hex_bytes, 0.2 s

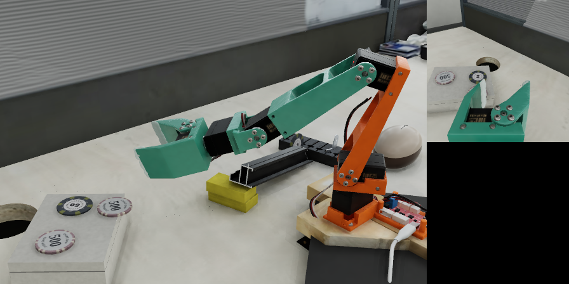R -73 254 526, -92 34 21, 18 -12 98, 45. Camera 352, 0 42 91, 100 1 0

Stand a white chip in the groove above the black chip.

80E7A384585D8968267B5
